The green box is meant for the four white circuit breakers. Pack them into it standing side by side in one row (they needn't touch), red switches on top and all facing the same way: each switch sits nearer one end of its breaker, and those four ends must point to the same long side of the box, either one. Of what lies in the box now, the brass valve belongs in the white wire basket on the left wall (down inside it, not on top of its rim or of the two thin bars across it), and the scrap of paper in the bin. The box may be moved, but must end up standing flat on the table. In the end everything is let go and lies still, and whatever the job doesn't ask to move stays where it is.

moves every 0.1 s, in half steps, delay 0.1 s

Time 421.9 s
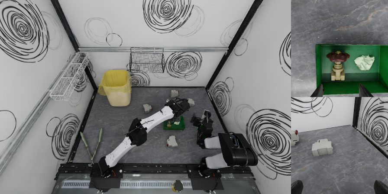C550 R606696376527524593596505471094 L547697368504593535600496498045

L484508487495500509500
L484510487495500509500
L488508489495500509500
L490508490496500507500
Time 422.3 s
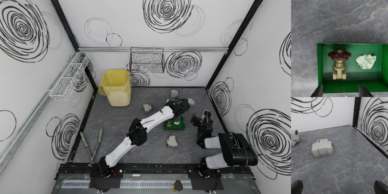C550 R606696376527524593596505471094 L546697367503594534600498498045

L494506494
L497502498
hold
hold
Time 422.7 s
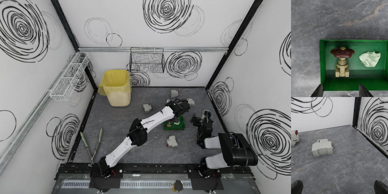C550 R606696376527524593596505471094 L546698366501594533600500498045

hold
hold
L501496503
L501494503
